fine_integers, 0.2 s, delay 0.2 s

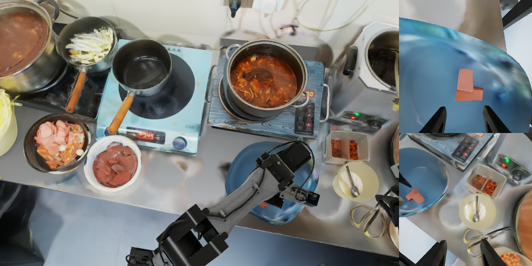R 266 -286 254, 47 31 -83, 55 -83 0, 44. L 252 -55 98, -7 -29 -95, -97 23 0, 47. Camera 89 139 1018, 32 5 -95, 17 -99 0
26647,-28557,25364,-27246,-8214,-8413,4395,25231,-5489,9799,17963,-22605,2744,4669

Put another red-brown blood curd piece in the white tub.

26678,-28568,25360,-27239,-8218,-8421,4390,24949,-6759,9899,17872,-22359,2823,4740
